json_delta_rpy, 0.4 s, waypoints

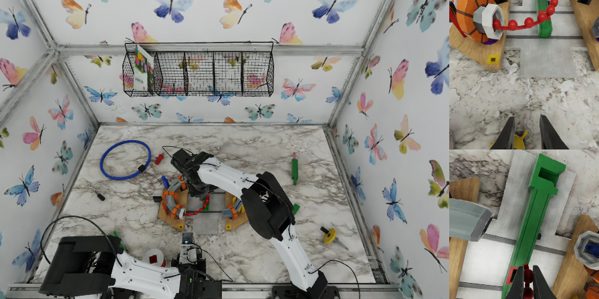R 348 9 65, 30 -8 -95, 28 -94 17, 12. L 128 45 39, 78 0 -62, 0 -100 1, 29. Camera -122 -60 883, 63 0 -78, 0 -100 0

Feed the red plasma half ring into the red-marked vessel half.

{"right": {"position": {"x": -13.9, "y": -4.4, "z": 0.3}, "rotation": {"roll": -0.7, "pitch": -0.1, "yaw": -13.8}, "grip": 0.11}, "left": {"position": {"x": 0.2, "y": 0.2, "z": 0.2}, "rotation": {"roll": 0.0, "pitch": -0.1, "yaw": 0.0}, "grip": 0.31}}
